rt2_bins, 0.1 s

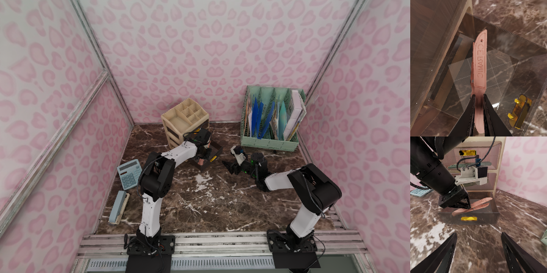R 374 -60 110, 66 70 -28, 73 -69 -1, 75. L 437 73 59, 42 -15 -89, -35 -94 -1, 16. Camera -119 63 884, 64 0 -77, -1 -100 -1

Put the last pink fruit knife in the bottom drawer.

0 128 128 128 128 128 128 54 127 128 126 128 132 127 219
